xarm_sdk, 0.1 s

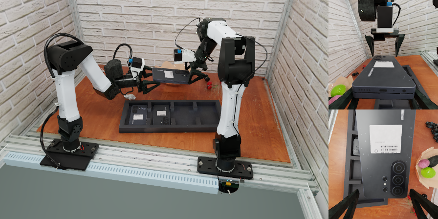R 324 -132 219, 9 43 -90, 94 26 22, 92. L 292 6 209, 25 -96 9, -94 -26 -22, 78. Camera -601 -174 701, 80 13 -59, 16 -99 0
right.set_servo_cartesian([323.9, -131.6, 219.0, 166.2, -22.4, 110.6])
right.set_gripper_position(848)
left.set_servo_cartesian([291.5, 5.7, 209.2, -68.6, -76.3, 173.6])
left.set_gripper_position(725)

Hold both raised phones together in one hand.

right.set_servo_cartesian([330.5, -128.9, 210.4, 165.3, -22.4, 110.9])
right.set_gripper_position(850)
left.set_servo_cartesian([291.3, 5.8, 208.9, -68.5, -76.2, 173.5])
left.set_gripper_position(345)
